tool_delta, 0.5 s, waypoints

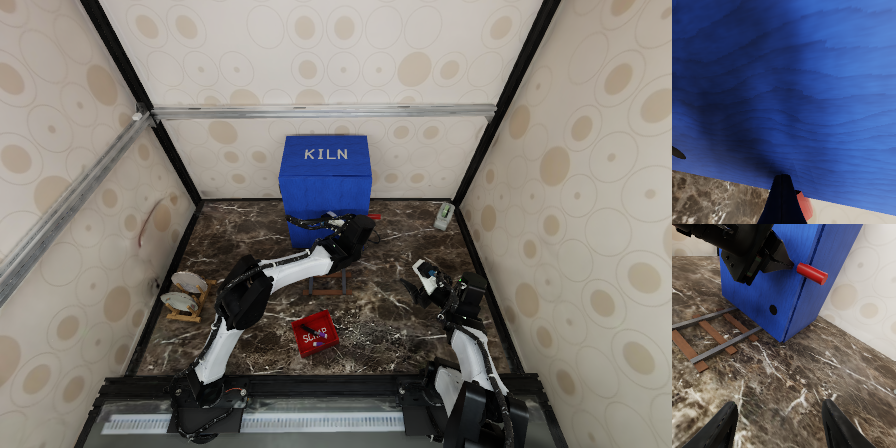R 223 744 427, -56 28 78, 74 -24 62, 60. L 74 703 606, 18 33 92, 29 -92 27, 0. Camera 907, 0 77 64, 100 0 0

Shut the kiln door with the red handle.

R500500500500500500501 L501502512501500501500
